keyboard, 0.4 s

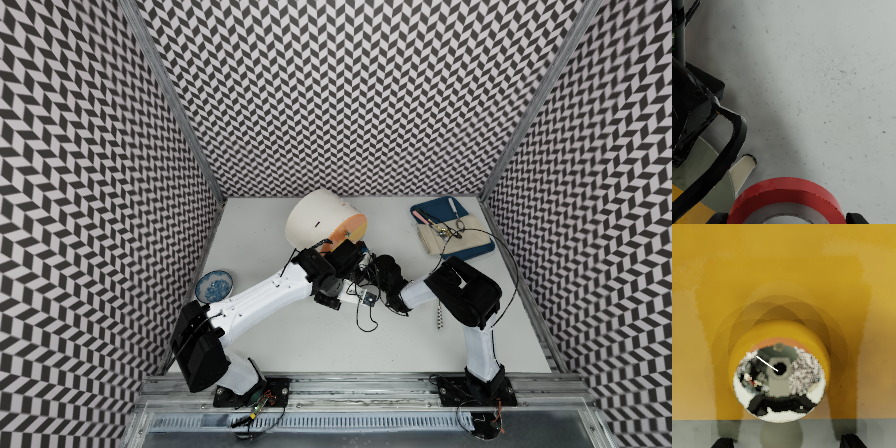R 29 805 503, -68 23 70, 71 -1 70, 51. L -6 728 341, 15 95 27, -35 31 -88, 51. Camera 882, -1 78 63, 100 1 0

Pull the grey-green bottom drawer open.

R> a1 f1 w1 x42 L> x7
